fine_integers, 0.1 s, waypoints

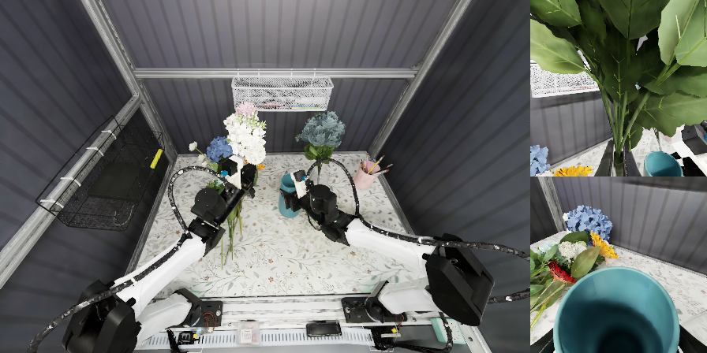R 375 -45 201, 85 44 -29, 47 -88 5, 77. L 347 87 358, 79 -56 25, -58 -82 0, 8. Camera -51 59 790, 63 -1 -78, -2 -100 0
37505,-4469,20055,-22572,-6116,-16967,7740,34720,8656,35790,16021,-5093,20576,763

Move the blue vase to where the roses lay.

38503,-2513,23418,-20631,-5434,-18213,3536,34774,8640,35686,16056,-5089,20555,0
